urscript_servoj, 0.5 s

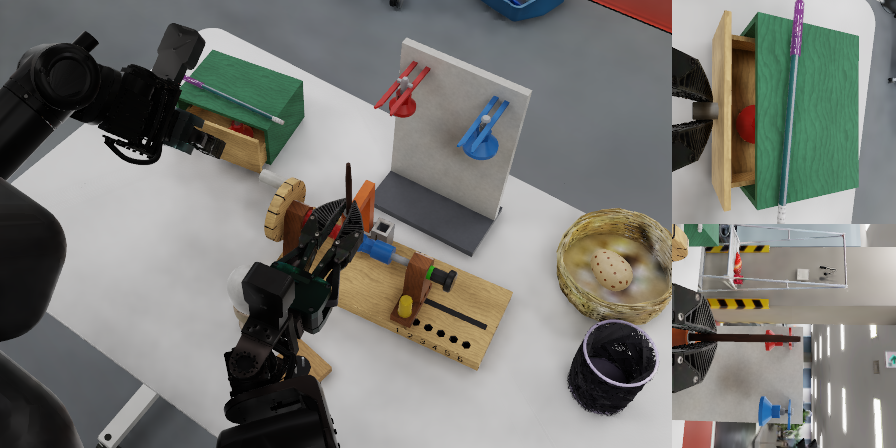R joints -10 -16 52 -90 -11 -13 -41, 513 17 171, 98 17 7, 17 -99 -1, 7. L joints -25 26 -5 -89 63 69 43, 561 315 46, 52 9 -85, 17 -98 0, 16. Camera 18 -325 967, 47 34 -81, 59 -81 0
servoj([-0.1771, -0.2830, 0.9140, -1.5760, -0.1966, -0.2253, -0.7229]) # right
rq_move(237) # right
servoj([-0.4442, 0.4460, -0.0909, -1.5512, 1.1052, 1.2123, 0.7497]) # left
rq_move(211) # left

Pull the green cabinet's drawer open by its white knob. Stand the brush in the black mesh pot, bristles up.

servoj([-0.1812, -0.3250, 0.9107, -1.7400, -0.2183, -0.0971, -0.7439]) # right
rq_move(255) # right
servoj([-0.2540, 0.4691, -0.0207, -1.7673, 1.2487, 1.2172, 0.8848]) # left
rq_move(255) # left
